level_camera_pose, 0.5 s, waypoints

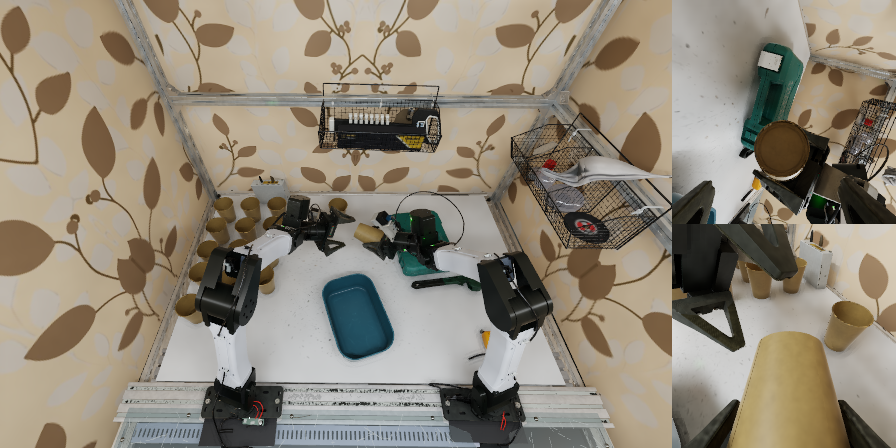R 108 758 558, -81 39 44, 45 -6 89, 66. L 28 730 558, 87 41 29, 30 -89 35, 94. Camera 883, 0 78 63, 100 0 0
R527690389419539544545494589066 L507682390587541529530411535094

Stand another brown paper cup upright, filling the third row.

R527690389419539544545494589056 L521687394585542532531411533067
